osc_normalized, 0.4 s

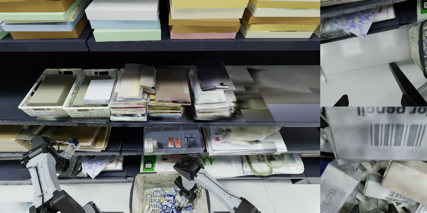R 189 -147 -409, 4 -7 -100, 62 79 -3, 34. L 192 430 125, 21 -5 -98, -18 -98 1, 62. Camera -83 35 882, 65 0 -76, 0 -100 0

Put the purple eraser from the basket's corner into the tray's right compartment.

[0.015, 0.083, 0.285, 0.023, -0.019, -0.002, 0.69, 0.000, 0.000, 0.000, 0.000, 0.000, 0.000, -0.30]
